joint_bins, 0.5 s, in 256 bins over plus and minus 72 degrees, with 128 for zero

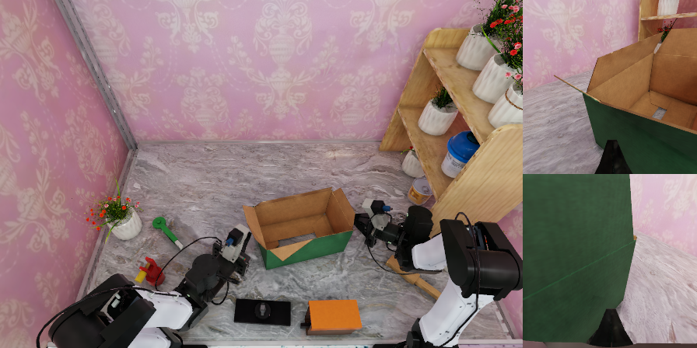R joints -6 103 26 57 -60 -21, 355 -194 92, 55 81 -19, 83 -55 5, 0. L joints -39 78 6 64 -7 4, 274 107 130, 83 -54 -13, -55 -83 -8, 0. Camera -117 69 891, 62 0 -78, 0 -100 0

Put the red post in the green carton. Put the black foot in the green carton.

128 128 128 127 128 128 0 128 127 128 127 128 128 0
